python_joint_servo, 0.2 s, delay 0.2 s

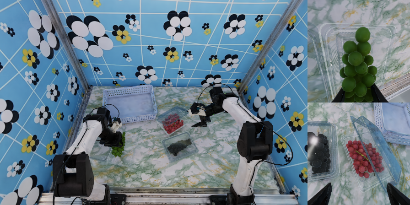R joints 6 117 97 -64 -47 -99, 398 -141 132, 0 72 -69, 96 20 21, 89. L joints 1 86 62 -67 19 10, 250 257 97, -1 -32 -95, -15 -94 32, 30. Camera -95 73 900, 62 0 -79, 1 -100 1
right.servo_j([0.101, 2.040, 1.693, -1.125, -0.817, -1.729])
right.gripper.move(0.089)
left.servo_j([0.021, 1.503, 1.087, -1.168, 0.340, 0.181])
left.gripper.move(0.030)

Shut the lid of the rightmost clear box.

right.servo_j([0.110, 2.119, 1.661, -1.212, -0.797, -1.786])
right.gripper.move(0.090)
left.servo_j([0.029, 1.486, 1.067, -1.182, 0.395, 0.197])
left.gripper.move(0.026)
